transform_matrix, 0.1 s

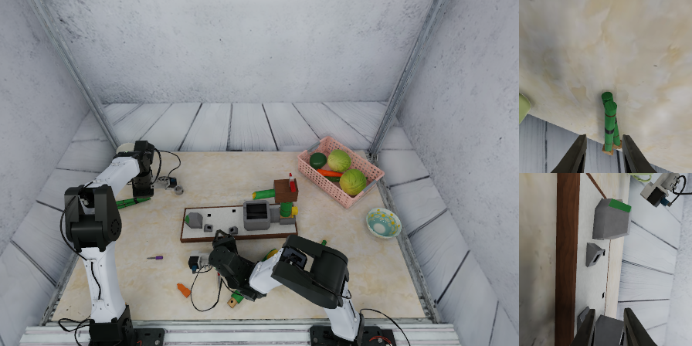R 290 65 73, 87 37 -33, 32 8 94, 26. L 480 369 65, 21 31 -93, -94 -20 -28, 35. Camera -127 -64 881, 65 0 -76, -1 -100 0
right matrix: -0.374 0.323 0.869 0.290 0.926 0.084 0.367 0.065 0.045 0.943 -0.331 0.073; gripper: 0.026
left matrix: 0.275 -0.938 0.212 0.480 -0.928 -0.201 0.314 0.369 -0.252 -0.283 -0.925 0.065; gripper: 0.035

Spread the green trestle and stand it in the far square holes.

right matrix: -0.373 0.323 0.870 0.290 0.927 0.083 0.367 0.065 0.046 0.943 -0.330 0.073
left matrix: 0.265 -0.944 0.196 0.480 -0.932 -0.198 0.303 0.372 -0.247 -0.263 -0.932 0.044; gripper: 0.034
